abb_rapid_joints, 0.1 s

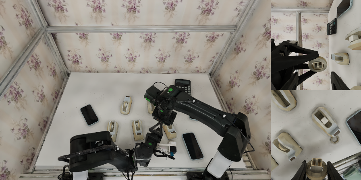R joints 45 99 89 -78 8 76, 239 -92 168, 13 -8 -99, -50 -87 1, 36. L joints -78 104 34 69 -47 89, 208 -73 166, 86 -51 -2, -1 2 -100, 57. Camera -135 59 870, 64 -2 -77, -1 -100 1
T_ROB_R: MoveAbsJ [45.3,99.3,88.8,-78.4,8.3,75.7], vmax, fine, tool0;
T_ROB_R: g_MoveTo 35.7;
T_ROB_L: MoveAbsJ [-78.0,104.3,33.6,69.4,-47.3,89.3], vmax, fine, tool0;
T_ROB_L: g_MoveTo 57.4;

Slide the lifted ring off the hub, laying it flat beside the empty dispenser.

T_ROB_R: g_MoveTo 30.5;
T_ROB_L: MoveAbsJ [-77.2,105.7,33.3,71.1,-46.3,89.3], vmax, fine, tool0;
T_ROB_L: g_MoveTo 57.7;
